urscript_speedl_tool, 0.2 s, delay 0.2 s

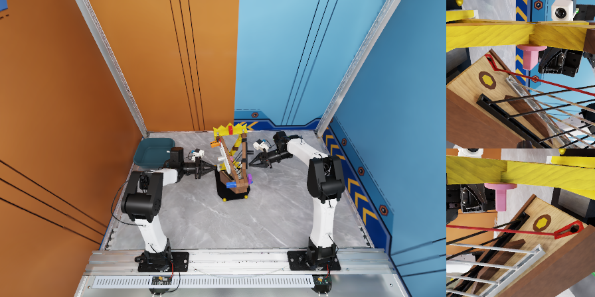R 126 732 514, -92 36 -14, 35 93 12, 0. L -58 739 501, 98 17 13, 17 -99 2, 0. Camera 876, -1 76 64, 100 1 0

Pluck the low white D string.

speedl(in_tool([0.000, 0.000, 0.000, 0.02, -0.02, -0.03]), a=5) # right
rq_move(255) # right
speedl(in_tool([0.000, 0.000, 0.000, 0.00, 0.00, 0.00]), a=5) # left
rq_move(255) # left
